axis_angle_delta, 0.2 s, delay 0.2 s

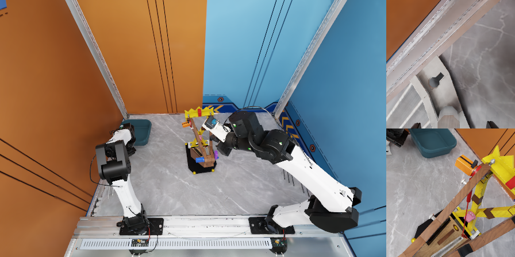R 247 -21 371, 56 58 -59, 81 -53 25, 0. L 345 483 46, -11 49 -86, 71 -56 -42, 51. Camera -129 51 876, 64 1 -76, 0 -100 -1

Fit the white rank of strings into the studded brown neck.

right rotation: -0.80 0.55 0.26 0.1
left position: -0.4 0.5 -0.9; rotation: 0.26 0.83 -0.50 0.7; gripper: 5.1
